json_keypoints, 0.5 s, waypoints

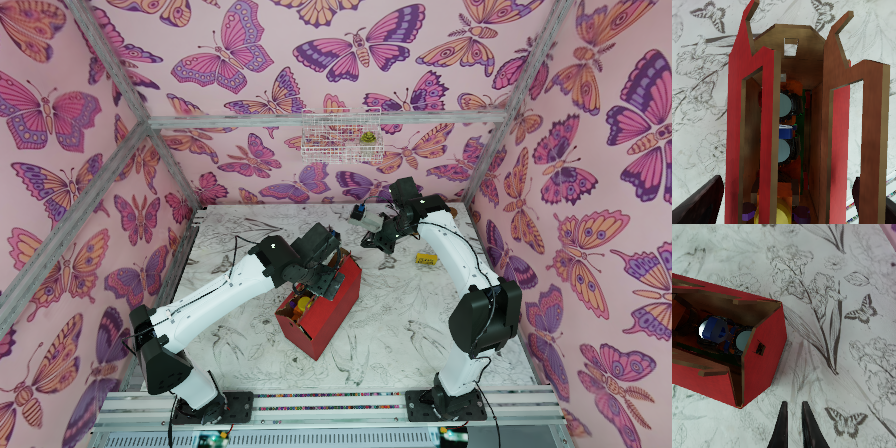R 367 -107 241, 16 61 -77, 96 -28 -2, 11. L 260 14 242, 37 -24 -90, -55 -84 0, 92. Camera -107 -27 906, 63 0 -77, -1 -100 -1
{"right": {"points": [347.1, -180.3, 334.2, 352.1, -102.8, 241.5, 381.5, -111.3, 241.0]}, "left": {"points": [215.5, 42.7, 349.5, 229.0, -32.4, 241.4, 290.3, 60.9, 241.8]}}

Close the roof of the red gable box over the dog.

{"right": {"points": [347.1, -180.4, 334.2, 352.2, -103.0, 241.3, 381.7, -111.6, 240.8]}, "left": {"points": [213.9, 45.6, 344.4, 222.7, -28.0, 234.6, 285.2, 65.4, 234.4]}}
